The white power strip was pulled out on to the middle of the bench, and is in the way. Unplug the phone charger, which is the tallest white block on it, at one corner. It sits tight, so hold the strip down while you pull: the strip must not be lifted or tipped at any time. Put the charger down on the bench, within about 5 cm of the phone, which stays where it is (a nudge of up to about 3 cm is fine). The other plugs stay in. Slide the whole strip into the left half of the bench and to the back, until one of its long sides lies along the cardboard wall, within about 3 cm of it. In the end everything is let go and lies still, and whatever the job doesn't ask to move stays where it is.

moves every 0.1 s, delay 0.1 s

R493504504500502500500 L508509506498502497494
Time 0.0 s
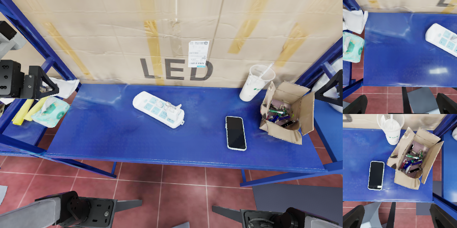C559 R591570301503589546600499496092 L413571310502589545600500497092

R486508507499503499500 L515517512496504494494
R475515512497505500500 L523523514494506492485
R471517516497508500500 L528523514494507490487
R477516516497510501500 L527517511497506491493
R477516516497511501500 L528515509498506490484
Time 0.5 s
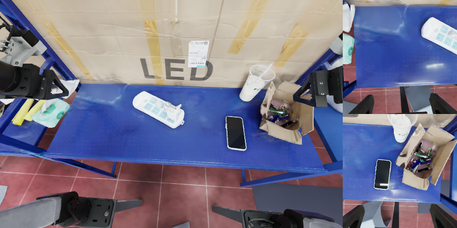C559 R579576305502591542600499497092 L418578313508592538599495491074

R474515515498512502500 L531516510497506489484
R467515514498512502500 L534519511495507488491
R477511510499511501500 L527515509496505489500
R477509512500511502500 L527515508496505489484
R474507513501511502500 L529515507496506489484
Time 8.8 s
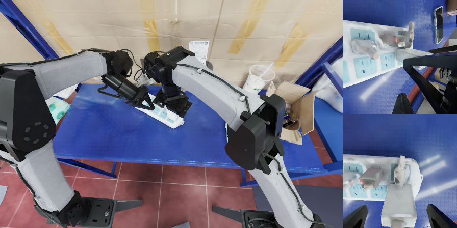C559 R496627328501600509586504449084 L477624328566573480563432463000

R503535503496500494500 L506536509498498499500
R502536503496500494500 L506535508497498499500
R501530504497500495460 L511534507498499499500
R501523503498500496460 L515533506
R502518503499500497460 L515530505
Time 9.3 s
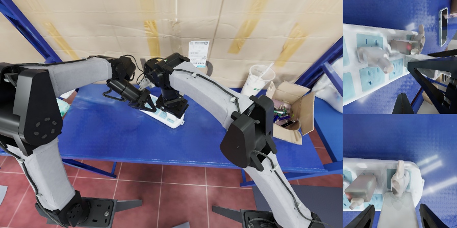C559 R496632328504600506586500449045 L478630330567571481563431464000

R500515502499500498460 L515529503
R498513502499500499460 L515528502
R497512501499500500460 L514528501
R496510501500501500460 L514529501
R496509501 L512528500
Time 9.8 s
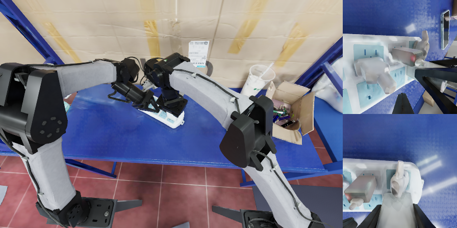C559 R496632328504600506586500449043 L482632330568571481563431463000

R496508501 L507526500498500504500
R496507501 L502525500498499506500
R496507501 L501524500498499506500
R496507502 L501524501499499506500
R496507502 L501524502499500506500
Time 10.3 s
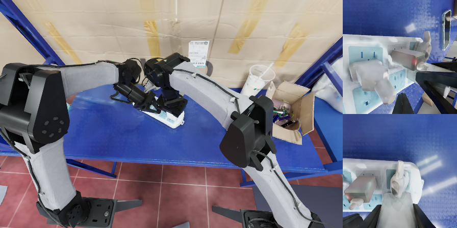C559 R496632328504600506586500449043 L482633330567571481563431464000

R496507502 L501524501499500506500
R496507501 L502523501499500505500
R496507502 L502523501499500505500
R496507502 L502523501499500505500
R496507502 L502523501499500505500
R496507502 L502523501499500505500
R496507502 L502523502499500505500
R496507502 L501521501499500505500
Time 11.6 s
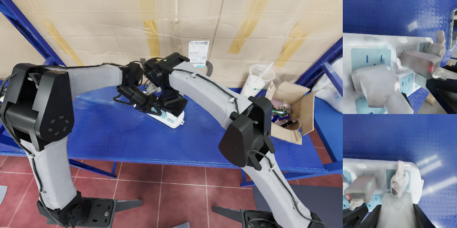C559 R496632328504600506586499449043 L483637330565573480565433465000

R498507503 L500508502
R498507503 L500507502
R497507502 L500508502
R497507502 L500507502
R497507502 L500507502
R498507503 L500508502
R498507503 L500508502
R499503501 L492519498499500507500
R500500500500500500490 L485531493497500512500
R499497501 L479541490495500516500
R499494501501500501490 L474551487494500520500
R498488502503500502490 L471556485493500522500
R498482504504500503490 L467562483492501525500
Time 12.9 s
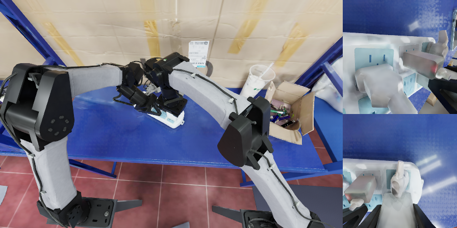C559 R496632328505600505586499449043 L482638330564574480566434465000

R497473505507500504490 L467561483492501525500
R497464507509500506490 L467561483492501524500
R496453508511500507490 L467561483492501524500
R496442510513500509490 L467561483492501524500
R496435510515500510490 L467561483492501524500
R496428511516500511490 L467561483492501524500
R496429511516500511490 L467561483492501524500
R496430511516500510490 L467561483492501524500
R495431511516500510490 L467561483493501524500
R496445510514500508490 L467561483492501524500
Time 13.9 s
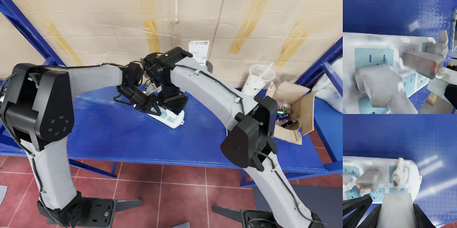C559 R495621329499599513586508450043 L482638330564574480566434465000

R500471505508500504490 L467561483492501524500
R501488503504500501490 L467561483492501524500
R502483500505500502490 L467561483492501524500
R502476498506500504490 L467561483492501524500
R503476498506500504490 L467561483492501524500
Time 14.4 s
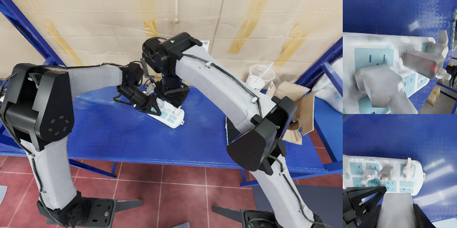C559 R496616329497599516586511450043 L482638330564574480566434465000

R500474501507500504490 L467561483492501524500
R504475503508497505490 L475548487494500519500
R511478502508494504490 L483535490495500513500
R515477501508492504490 L488526493496500510500
R517475500509489505490 L492512494497500505500
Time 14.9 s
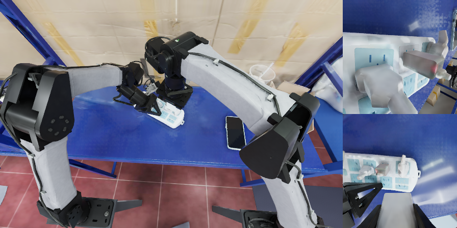C559 R499613327496598518587512453042 L482638330564574480566434465000

R520478499508487504490 L496498495498500500500
R522484495506486503490 L500484496499501495500
R514486497505487503490 L501481497500501494500
R515489494504486503490 L495469496501499498500
R517490491504485503490 L488457496504498502500
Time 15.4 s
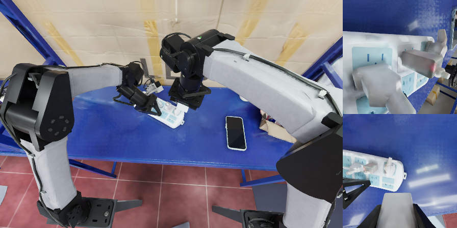C559 R508611325494598520592513464042 L482637329564574479565433465000

R524491487503483502490 L481446497506497506500
R517488491504486503490 L480452499506497507500
R518489492505485503490 L473459497507495509500
R521493489504483503490 L467465493507493512500
R524497486503482502490 L464468490507492513500
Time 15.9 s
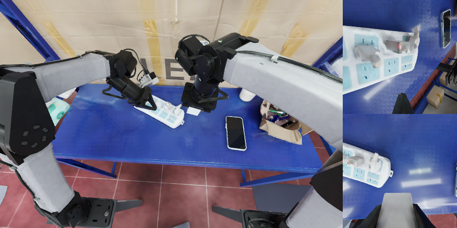C559 R518611319494598518597509478042 L477622329560579488570440461000

R525497487503482502490 L460466489509492513514
R523498489504481502490 L459468490510493512508
R523500488504480502490 L458471490510493512505
R523504488504480502490 L456472490510494512518
R522507489505480502490 L454474489511494513521
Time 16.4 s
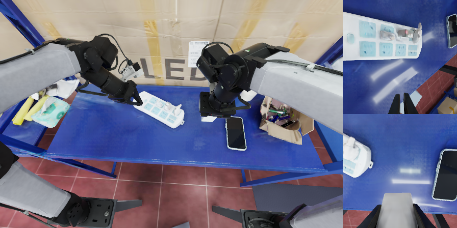C559 R531614313495599515600505496042 L464609326551586504580454461016

R520509490505480502490 L454475489511495513511
R516513492505480502490 L453478488511495513523
R513517495506480502490 L452479488512495513522
R511519496506480502490 L452482487511495512512
R507524498504481502490 L451482489513495512523
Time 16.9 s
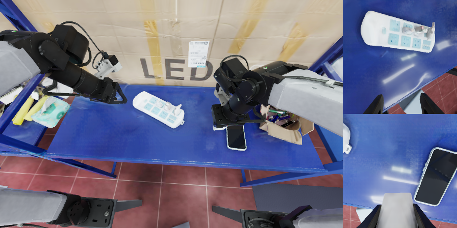C559 R541622308496599513599502516042 L448601322540589520587469462049

R504527500503482502490 L451482491515495512522
R501528500502483502490 L453484493515495512511
R499527499501485501490 L453485493516496513521
R498526499501487501490 L452486495517496513520
R497525499500488501490 L454487497517496513511
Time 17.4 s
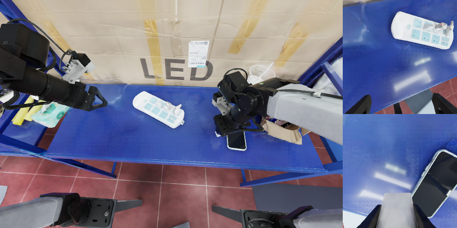C559 R543631307496599513595500532042 L431596317528589535593484466091

R498518498500491501490 L458487499517497512500
R498511498500494501490 L464489500515498511500
R498507497500496502490 L468491500513498510500
R499506496499497502490 L473491501512498510500
R499506495 L476491502511499509500
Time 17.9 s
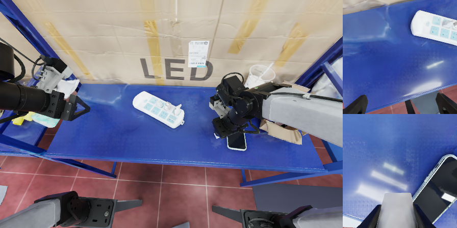C559 R543633308496599513593499537042 L419595313519587545595495469091

R499506495 L480491503511499508500
R498505495 L487491506508500506500
R498504495 L495492508506500504500
R498503496500498502490 L499492510504501503500
R497502496 L501493511503501502500
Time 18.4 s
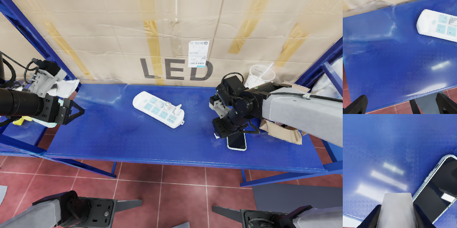C559 R543633308496599513593499538042 L417595312517586547595498470091

R497501496 L502493511502501501500
R497502496 L501491511503500501500
R498502496 L499489509504499501500
R498502496 L498488508505499501500
R498502496 L498489507505499502500
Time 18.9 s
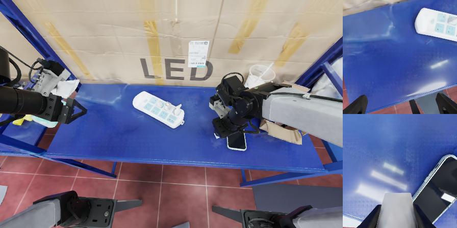C559 R543633308496599513593499538042 L418596313518587546595497468091

R498501496 L498489508505499502500
R498502496 L498489507505499502500
R498501496 L497489507505499502500
R498502496 L497489507505499502500
R498502496 L497489507505499502500
R498502496 L497489508505499502500
R498501496 L497489508505499502500
R498502496 L497489507504499501500
R498501497 L497489507504499501500
R497500498 L497490507504499501500
R497500498 L497492506503499501500
R497499499 L498493505503499501500
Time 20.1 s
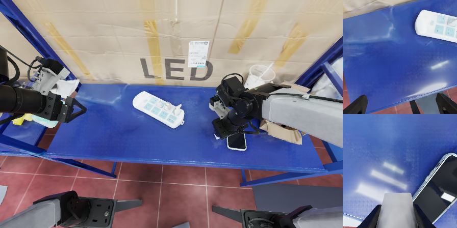C559 R543634307496599512592499538042 L418595313518587546595498468091

R497499499 L497493505503499501500
R497499499 L497493505503499501500
R497499498 L497493505503499501500
R497500498 L497493505503499501500
R498500499 L497493505503499501500
R498499499 L498493505503499501500
R497498500 L498495504503499501500
R497499500 L498497503
R497498500 L498498503
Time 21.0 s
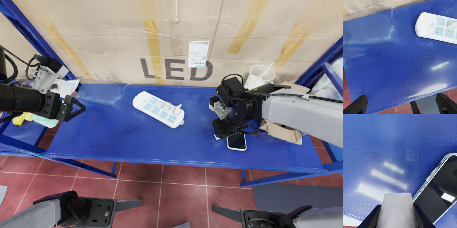C559 R543634307496599511592499538042 L418594314518586548595498468091

R498498500 L498498503
R498499500 L498498503
R498499500 L498498503
R497498500 L498498503
R497498500 L498498503
R498499500 L498498502
R498498500 L499499501
R498498500
R497498500
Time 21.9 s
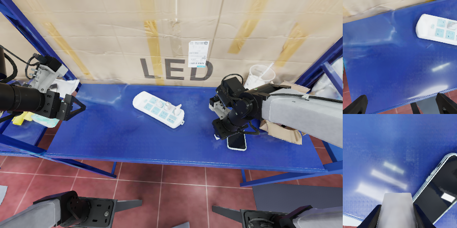C559 R543634307496599512592499538042 L418593315517586549595499468091

R494505501502499502490
R491512501503499502490
R492517501503500502490
R494518501
R495517502
R496517502
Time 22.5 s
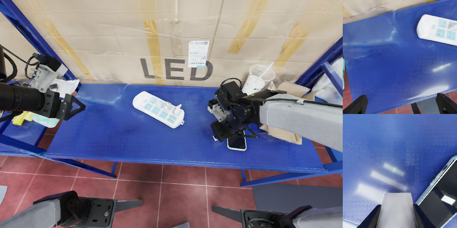C559 R542638307495599514592499539042 L417593315516585549595500469091

R497515500499501501514
R498511498498501500505
R498508498499501500520
R498507498499501500512
R498507498498501500508
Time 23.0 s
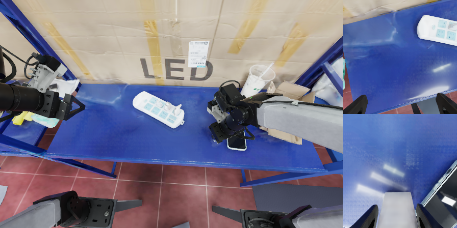C559 R542640307495599515592499539062 L417593315516585550595500469091

R498507497
R498507497
R498507497
R498486498499501501511
R498464498500501501511
R499447496500500501509
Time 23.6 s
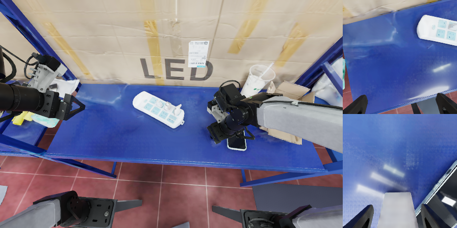C559 R542639307495599514592499539072 L417593315516585550595500469091

R500435494
R491445493499500499505
R481463492496500496500
R471479497499501498508
R468491503503502500506
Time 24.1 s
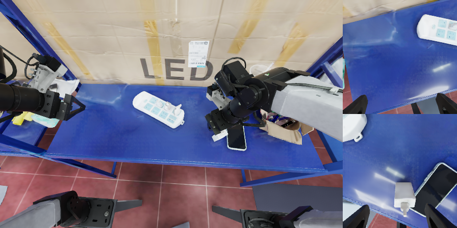C559 R534619309491598518591500542081 L417593315516585549595500469091

R470495511508504501500
R477494515509505501500
R472499521513505503507
R468506525517505505507
R462514526519505506500
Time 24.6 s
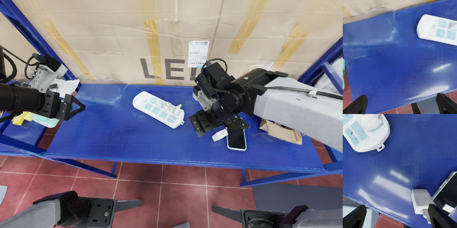C559 R523619310488596526591500542090 L417593315516585549595500469091

R470516521515505505500
R470518522516506505500
R468516526518506507500
R463518526521505508500
R465522526523505509500
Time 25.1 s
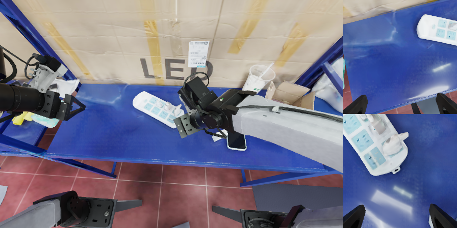C559 R510627314482590540591500541090 L417593315516585549595500469091

R471520526524506510500
R477516526523506510500
R483504525519506509500
R488501522515505508500
R492501517512504506500
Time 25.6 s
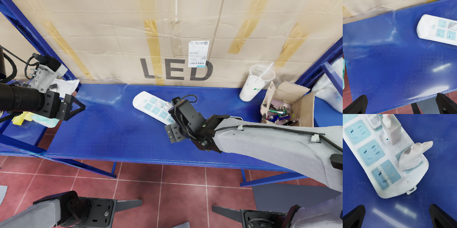C559 R502636318477580555592499540090 L417593315516585549595500469091

R496506512510503503500
R498510508508503501500
R498509507507502501500
R498507507507502501500
R499507507507502501500
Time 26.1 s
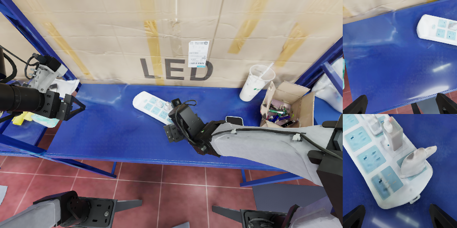C559 R501640319475576559592500539090 L417593315516585549595500469091

R500504506506502501500
R501503507505502501500
R502500509504502501500
R502500508504502501500
R502501507503502500500
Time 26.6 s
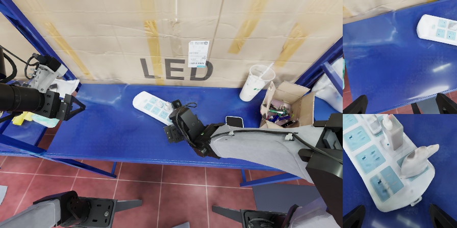C559 R501641319474575561592500539090 L417593315516585549595500469091

R501501506503502500500
R502501506503502500500
R502501506503502500500
R502501506503502500500
R501501505503502500500
R501501505503502500500
R502501505503502500500
R502500505503502500500
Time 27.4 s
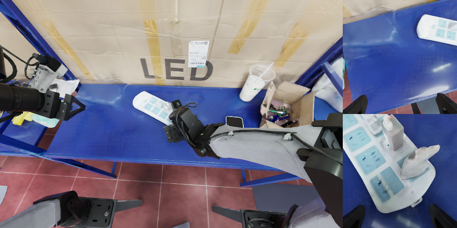C559 R501641319474575561592500539090 L417593315516585549595500469091

R502501505503502500500
R502501504503502499500
R503501504502502499500
R497500514503502500500
R491498524504503501500
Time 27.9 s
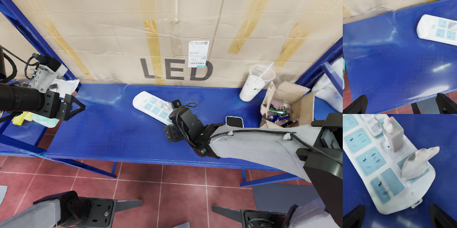C559 R501641319474575561592500539090 L417593315516585549595500469091

R487499528503503500500
R487496531503502500500
R485494526503501500500
R482495520503499499500
R473495519504496500500
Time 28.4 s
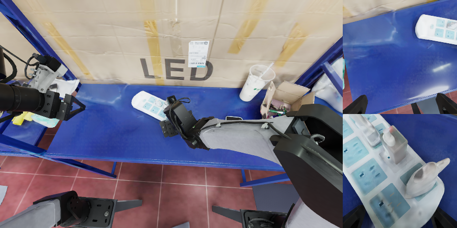C559 R496643327475575562593500537090 L417593315516585549595500469091

R466495519504494501500
R462494524505492502500
R458494526505491503500
R460494531505489504500
R463493535504489504500
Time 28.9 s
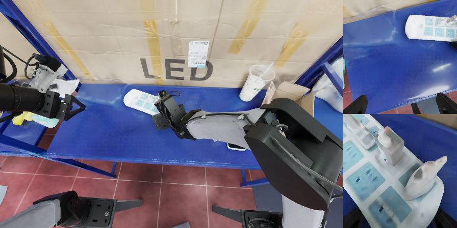C559 R485643337473572564591498541091 L417593315516585549595500469091

R466494537504487504500
R467495537504486504500
R471496539504485504500
R475498539503484503500
R479499539503484503500
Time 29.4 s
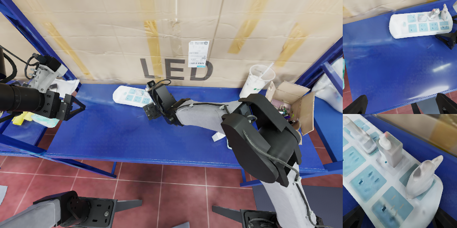C559 R474643351461568562585500553091 L417593315516585549595500469091

R482498540503483503500
R486498538503484503500
R490499536502485503500
R494499531502487502500
R496499528502488502500
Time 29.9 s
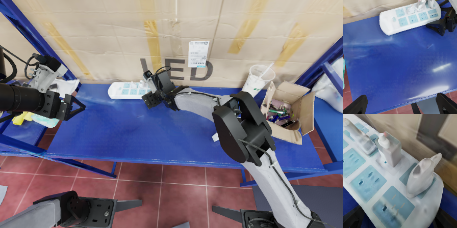C559 R469643366449565557575501566092 L417593315516585549595500469091

R501500523502491501500
R505499522503495501500
R508499524504498502500
R509499526505500503500
R509498526506501503500
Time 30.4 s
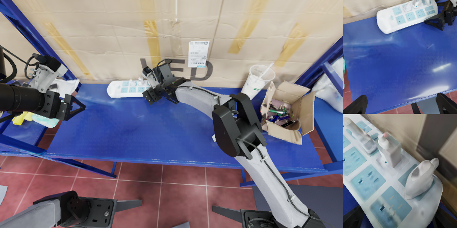C559 R468643368445567550569502572092 L417593315516585549595500469091

R509498526507502503500
R512478516510505505500
R515459508514507506500
R521448490512508505500
R523433475508509503500
